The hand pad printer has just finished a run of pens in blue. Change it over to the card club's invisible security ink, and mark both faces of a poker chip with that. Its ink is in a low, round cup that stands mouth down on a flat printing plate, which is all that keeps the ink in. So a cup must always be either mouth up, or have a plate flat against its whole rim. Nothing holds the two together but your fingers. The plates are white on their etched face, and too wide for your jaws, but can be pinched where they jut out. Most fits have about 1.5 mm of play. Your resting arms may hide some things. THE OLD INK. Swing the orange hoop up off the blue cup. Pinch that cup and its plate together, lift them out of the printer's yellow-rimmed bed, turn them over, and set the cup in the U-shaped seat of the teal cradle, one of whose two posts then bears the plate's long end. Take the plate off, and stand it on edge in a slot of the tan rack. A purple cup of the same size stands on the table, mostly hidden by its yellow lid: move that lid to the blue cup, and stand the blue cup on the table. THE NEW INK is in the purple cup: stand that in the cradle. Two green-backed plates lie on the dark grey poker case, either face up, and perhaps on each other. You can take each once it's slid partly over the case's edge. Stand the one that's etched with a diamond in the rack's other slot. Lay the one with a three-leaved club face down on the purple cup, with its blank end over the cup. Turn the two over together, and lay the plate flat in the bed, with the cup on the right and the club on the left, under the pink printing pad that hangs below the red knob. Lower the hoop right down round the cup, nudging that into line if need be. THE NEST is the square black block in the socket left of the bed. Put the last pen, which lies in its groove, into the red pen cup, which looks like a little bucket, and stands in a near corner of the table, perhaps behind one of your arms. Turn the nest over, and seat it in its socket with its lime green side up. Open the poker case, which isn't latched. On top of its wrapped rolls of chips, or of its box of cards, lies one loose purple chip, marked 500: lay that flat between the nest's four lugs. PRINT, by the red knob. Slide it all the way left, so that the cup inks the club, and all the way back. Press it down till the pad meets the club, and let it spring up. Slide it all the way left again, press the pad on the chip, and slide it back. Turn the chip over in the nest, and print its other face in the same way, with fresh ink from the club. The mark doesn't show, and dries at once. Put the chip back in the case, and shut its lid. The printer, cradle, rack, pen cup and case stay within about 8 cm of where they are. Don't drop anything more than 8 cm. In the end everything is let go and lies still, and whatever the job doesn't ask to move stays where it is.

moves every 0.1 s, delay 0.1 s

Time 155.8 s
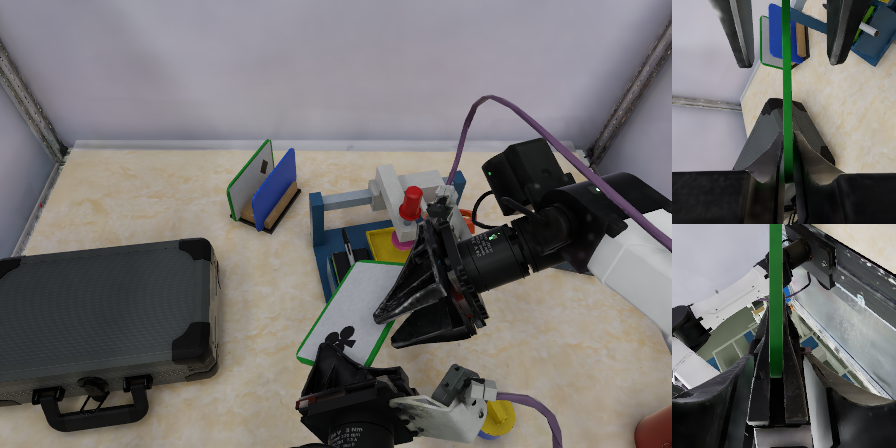C553 R514617303413548487550583475036 L502621300505527596549584474004

R492507502501502499500
R494506502502503499500
R496504503502503498500
R499504503502503498500
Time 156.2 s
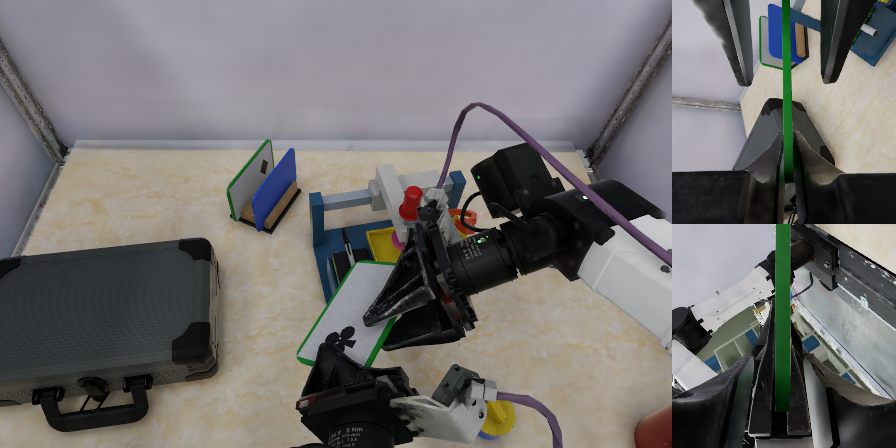C553 R511618303413547486549583474036 L502621300505527596549583474004

R500502503502503498500
R501502502502503498500
R501502502502503498500
R501501501502502498500
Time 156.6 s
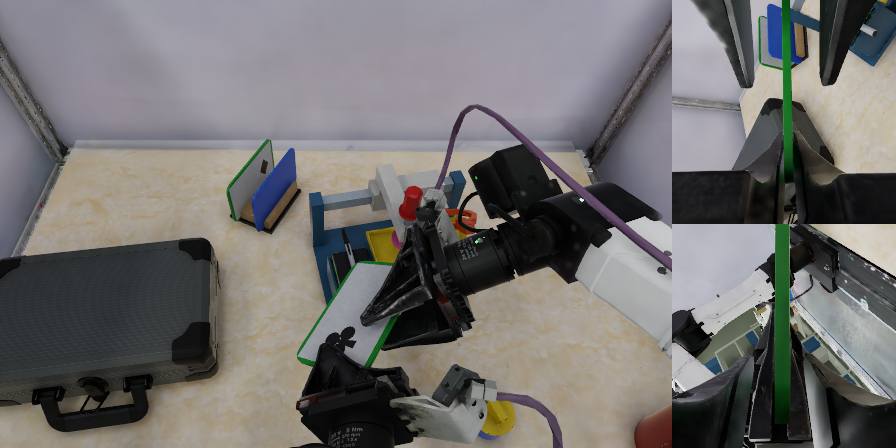C553 R511619303413548487550583474036 L502621300505527596549583474004

R501499500502501499464
R500499500501501500464
R500500500501500500477
hold
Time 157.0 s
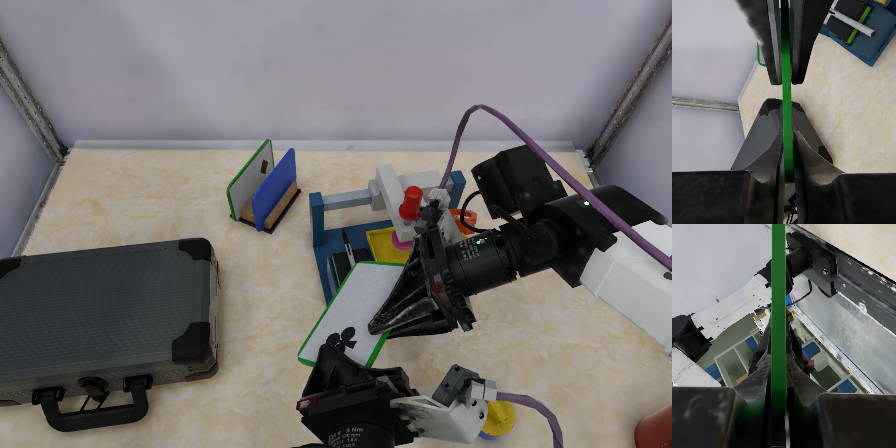C553 R511619303414549489550582474004 L502621300505528596549583473004

hold
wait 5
L499499500501499501523
L499499500501499501523
L499499500501499501520
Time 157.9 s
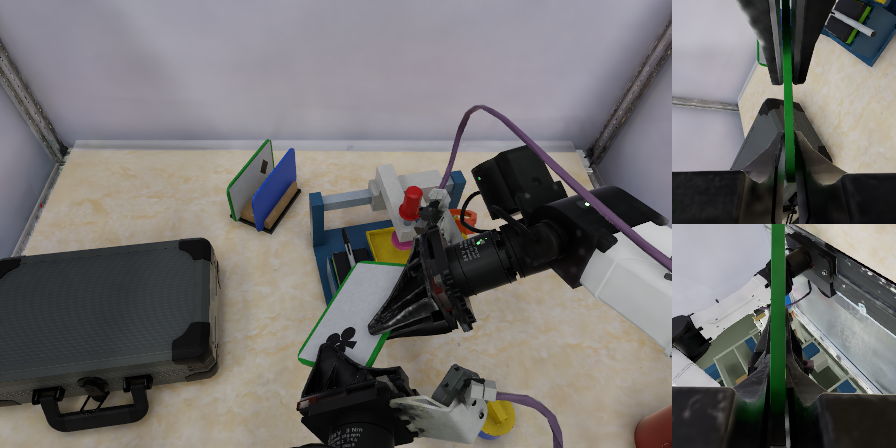C553 R511619304414549490550583475004 L502621300505528596549583473015

hold
R500498499
R499498499
R499498499
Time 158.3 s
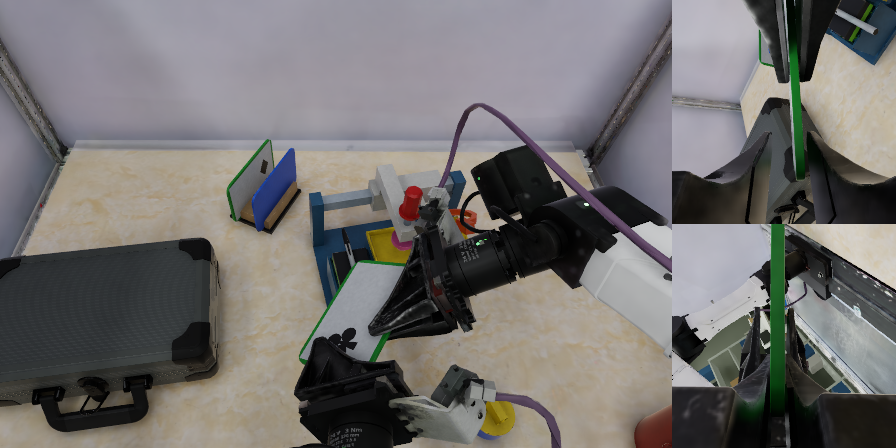C553 R511619304414550490551583476004 L502621300505527596548584474025

R499498499 L501498493
R500498499 L501496485
R508495504505500499497 L498492470498499499500
R516492508513500497497 L494489459496498499500
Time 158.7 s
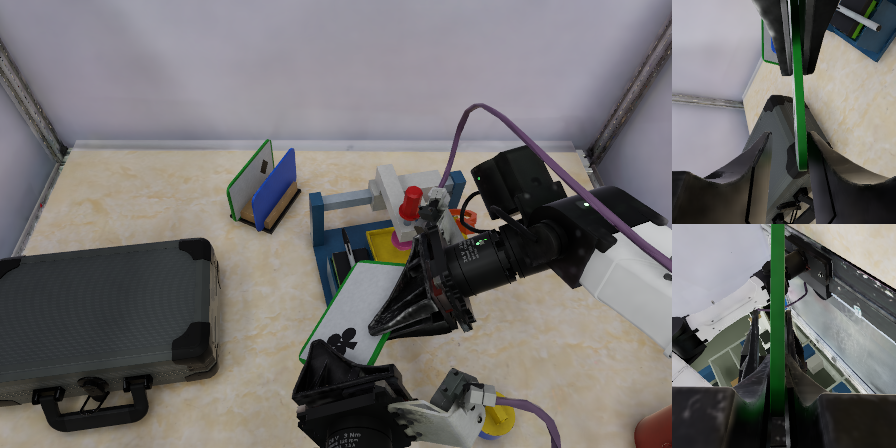C553 R511619304414550490551583476004 L502620298504527596548584474025

R537487519532499490497 L473488470485490499500
R555481530551499484497 L451490487475482500500
R573479540565498476497 L425492511462475496505
R581484542571497469497 L410494524452471491505
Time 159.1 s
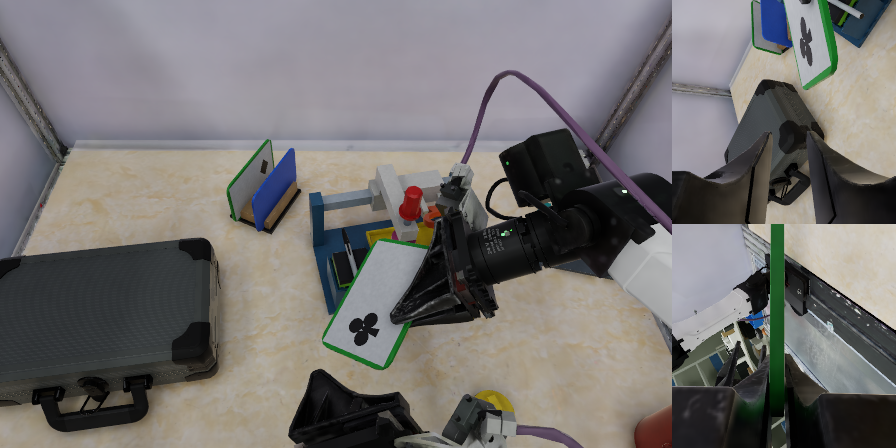C553 R520616309417556504556583498004 L499614290501537593554578468026

R585495543569497460497 L402494528450476481507
R588503547567498453497 L405487525452482469500
R591510552563500446497 L414485521465494461506
R595514556560503442497 L427487522477502456500
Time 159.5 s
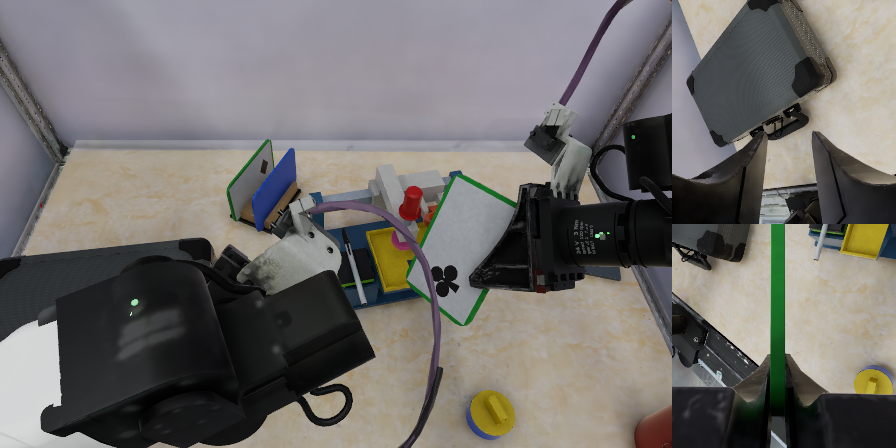C553 R542612319435563543576548544004 L466609303484571568580550467033

R598516561555506437497 L442490525493512458505
R601514564553510434497 L453490531506519460500
R602512565547514431497 L476490532514523468500
R603508564544518430497 L493487532519526475500
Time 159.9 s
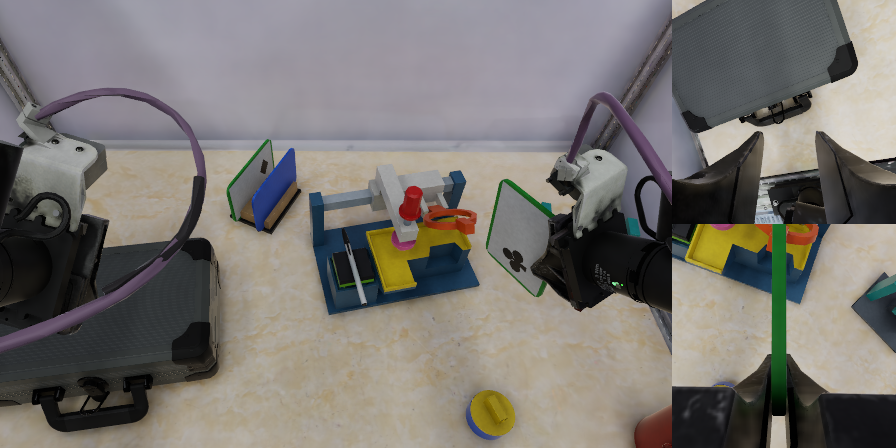C553 R566624330469560574584482551004 L434606308503579562597513479038

R603503562538523430497 L514487526517526484500
R604500559534527432497 L523488519514524489500
R603500555528532434497 L524489513510519493500
R603501551525535436497 L520491509508514494500
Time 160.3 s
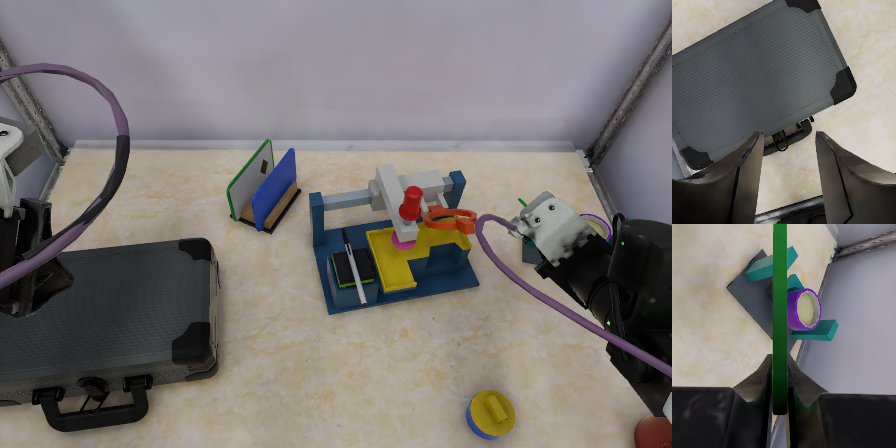C553 R589638345508546588561428533004 L430605313520571568595503469038

R601505544522538439497 L516493507506511495500
R599511538519540442497 L514494507506509495500
R585513525517537451497 L512495506505507496500
R572513515516533460497 L510497504503506496500
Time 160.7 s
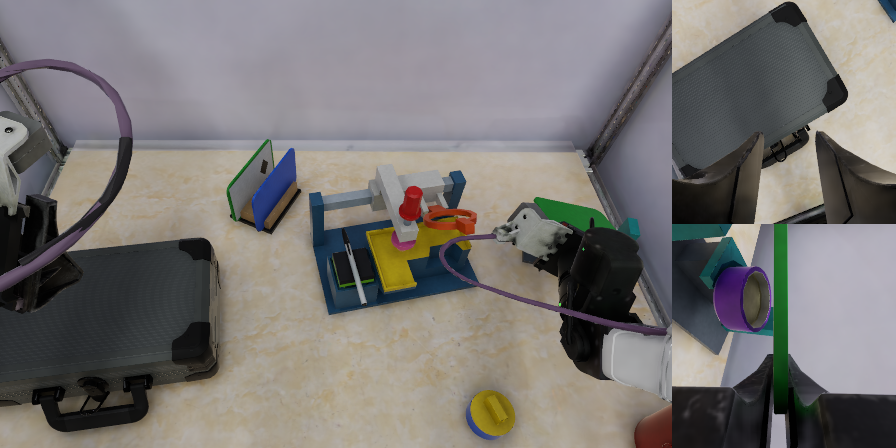C553 R607650358539530587529406519004 L433603315526568569593502463038

R554496508517526470497 L507497501502504497500
R537490496515520481497 L504498500
R531485484509517491497 L502499499
R528486484507515495497
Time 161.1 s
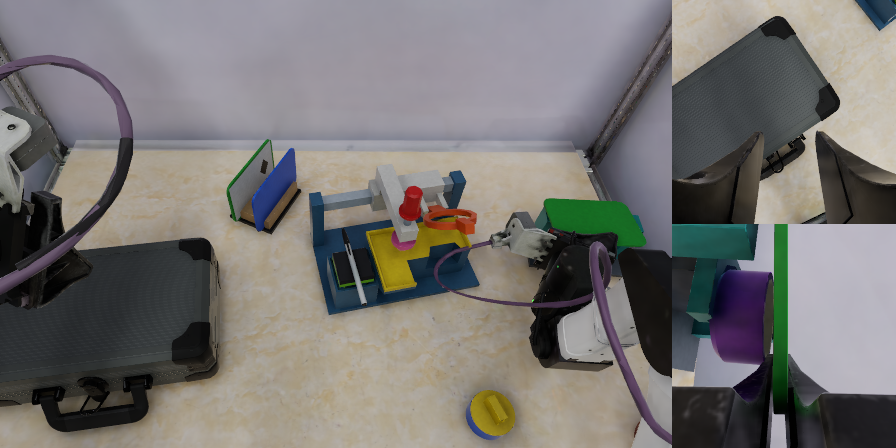C553 R617656364555508583504400507004 L435602316531565569591501458038

R520486489507511497497 L499501499
R514487492507509498497 L499501499
R513489493506508498497 L499501499
R512490493506508499497 L499501499
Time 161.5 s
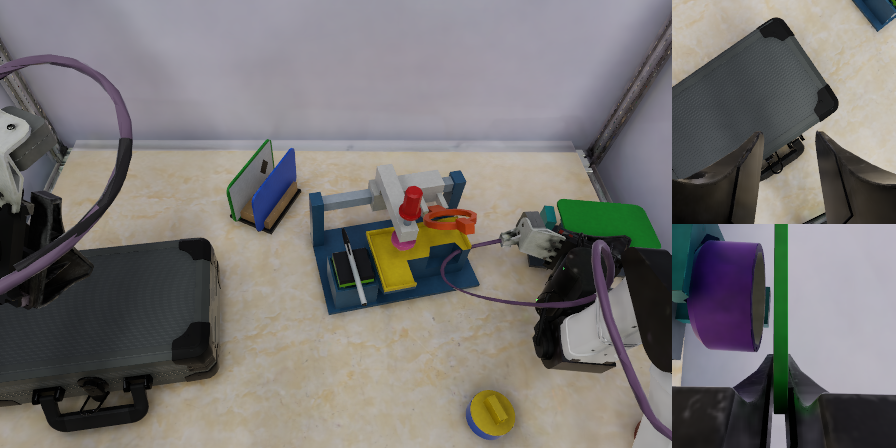C553 R620654363560506580503400505004 L435602316532565569591501458038

R511492495505507499497 L499501499
R508494497504505499497 L499501499
R505496499502502499497 L499501499
R502497501 L499501499
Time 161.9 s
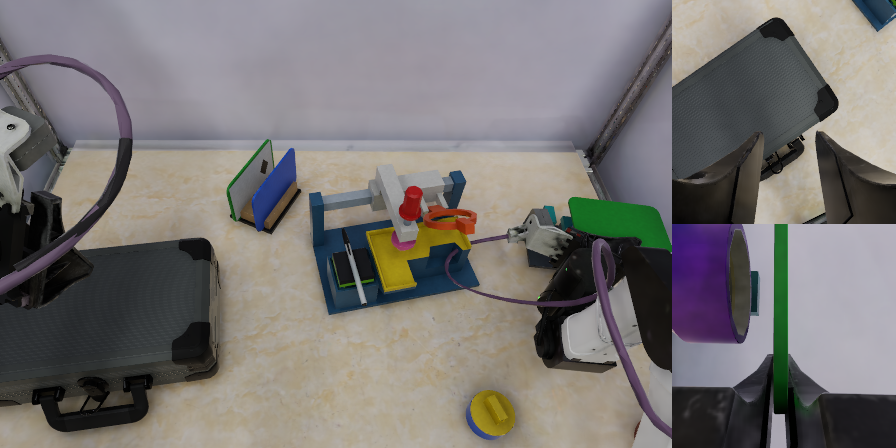C553 R623652361565502576502400501004 L435602316532565569591501458038

L499501499
R499500502 L498501499
R498500502 L498501499
R498500502
